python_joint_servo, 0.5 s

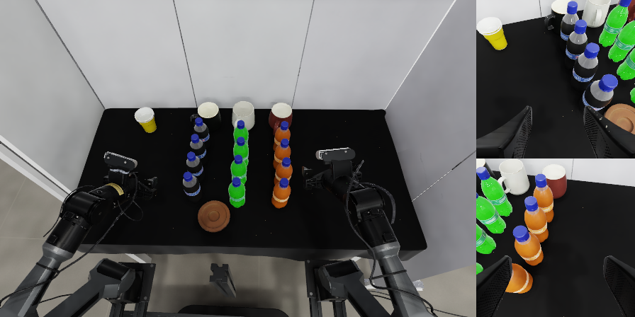R joints 11 49 -47 -4 46 6, 252 -266 239, 74 12 -66, 14 -99 -2, 90. L joints -22 45 -44 3 46 -4, 236 229 224, 68 -22 -70, -31 -95 0, 51. Camera -126 -47 912, 52 2 -85, 0 -100 -2
right.servo_j([0.200, 0.861, -0.825, -0.078, 0.798, 0.102])
right.gripper.move(0.090)
left.servo_j([-0.387, 0.792, -0.775, 0.058, 0.808, -0.071])
left.gripper.move(0.051)

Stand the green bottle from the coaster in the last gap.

right.servo_j([0.093, 0.874, -0.802, -0.080, 0.830, 0.100])
left.gripper.move(0.052)
